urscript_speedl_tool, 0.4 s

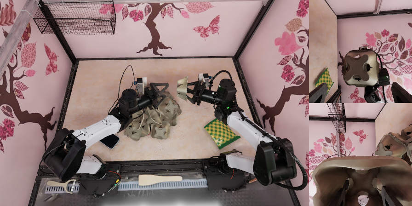R 140 661 444, -91 11 39, 12 99 0, 51. L 48 654 426, 86 6 52, 9 -100 -4, 92. Camera 917, 0 87 49, 100 0 0

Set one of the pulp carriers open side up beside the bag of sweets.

speedl(in_tool([0.038, 0.039, -0.057, -0.57, -0.04, -0.20]), a=5) # right
rq_move(74) # right
speedl(in_tool([0.011, 0.006, -0.010, 0.43, -0.21, 0.51]), a=5) # left
rq_move(1) # left
